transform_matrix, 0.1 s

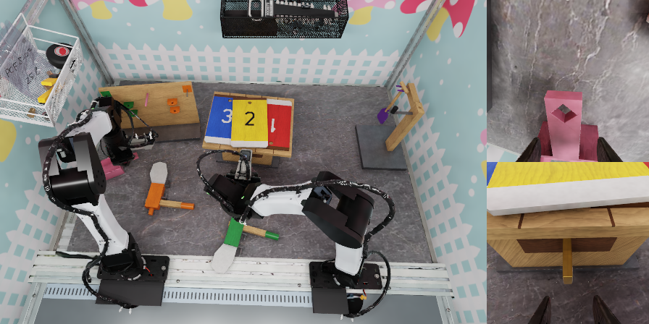R 295 -10 84, 86 -8 -50, -9 -100 0, 36. L 345 404 47, 4 14 -99, -88 -45 -10, 45. Camera -139 -19 922, 48 2 -87, 4 -100 0
right matrix: 0.502 -0.093 0.860 0.295 -0.046 -0.996 -0.081 -0.010 0.863 0.001 -0.504 0.084; gripper: 0.036
left matrix: 0.464 -0.885 0.040 0.345 -0.879 -0.455 0.142 0.404 -0.107 -0.101 -0.989 0.047; gripper: 0.045

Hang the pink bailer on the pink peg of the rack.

right matrix: 0.503 -0.094 0.859 0.295 -0.045 -0.996 -0.082 -0.010 0.863 0.003 -0.505 0.084; gripper: 0.035
left matrix: 0.463 -0.885 0.040 0.347 -0.880 -0.454 0.141 0.405 -0.107 -0.100 -0.989 0.035; gripper: 0.047
